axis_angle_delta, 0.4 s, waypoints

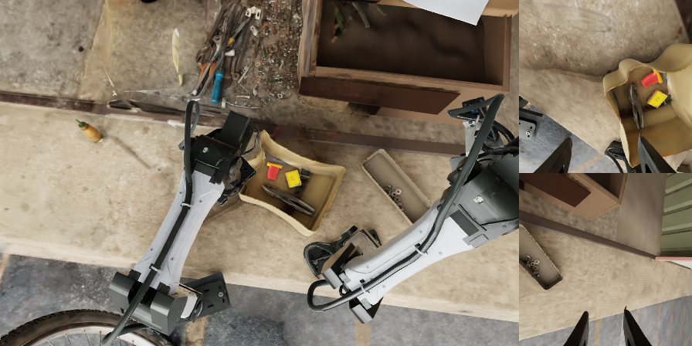R 72 -424 397, 24 -67 -70, -22 -74 63, 30. L 227 18 196, 7 -7 -100, 44 -89 9, 59. Camera 16 20 972, 27 -9 -96, -31 -95 0

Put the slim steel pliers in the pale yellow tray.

right position: 0.0 0.0 0.0; rotation: 0.59 -0.68 0.42 0.1; gripper: 3.0
left position: 0.1 0.3 0.4; rotation: 0.42 -0.90 -0.14 0.9; gripper: 6.0
